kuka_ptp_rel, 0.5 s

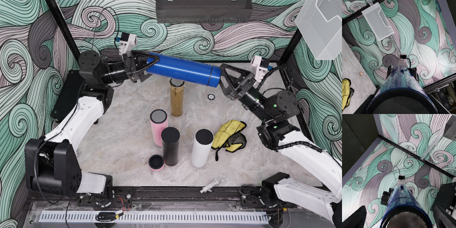R joints 27 58 36 43 -24 73, 273 -97 404, 59 73 34, 53 -4 -85, 88. L joints -8 77 57 37 69 -80, 307 101 407, 20 -97 10, -47 0 89, 65. Camera -176 46 858, 55 1 -83, 1 -100 -1

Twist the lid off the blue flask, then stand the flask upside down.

R: PTP_REL {A1 -10.71, A2 5.85, A3 8.54, A4 -5.99, A5 -27.05, A6 -4.87}
R: GRIP(88.8)
L: PTP_REL {A1 0.08, A2 -0.17, A3 -0.27, A4 0.11, A5 0.08, A6 -0.10}
L: GRIP(47.2)
